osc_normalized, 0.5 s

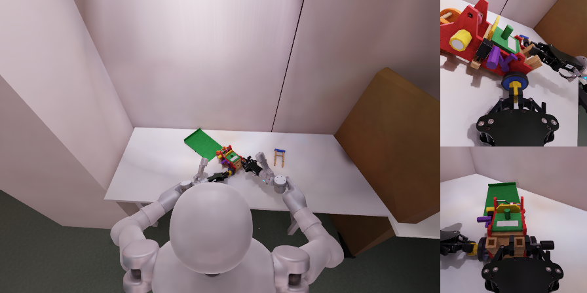R 605 -130 79, 71 67 -22, 68 -73 -2, 18. L 548 -28 34, 56 -80 -22, -60 -57 57, 7. Camera -122 -31 1109, 63 4 -78, 4 -100 -1

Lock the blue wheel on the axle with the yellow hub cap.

[0.000, 0.000, 0.000, 0.000, 0.000, 0.000, 0.90, -0.010, -0.010, 0.005, 0.366, -0.392, 0.001, 1.00]
